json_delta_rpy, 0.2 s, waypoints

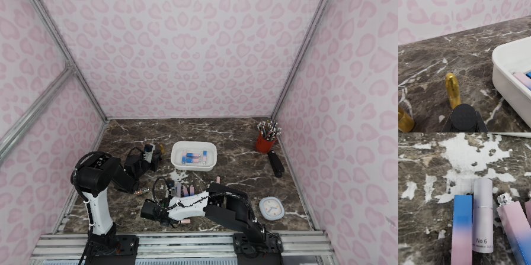R 172 58 18, 57 1 -82, 3 -100 1, 37. L 419 158 57, 83 -49 -27, -50 -87 1, 19. Camera -115 -56 885, 64 -1 -77, -1 -100 1

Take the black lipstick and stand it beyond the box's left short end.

{"right": {"grip": 0.00}, "left": {"position": {"x": -0.1, "y": 0.0, "z": 0.0}, "grip": 0.51}}
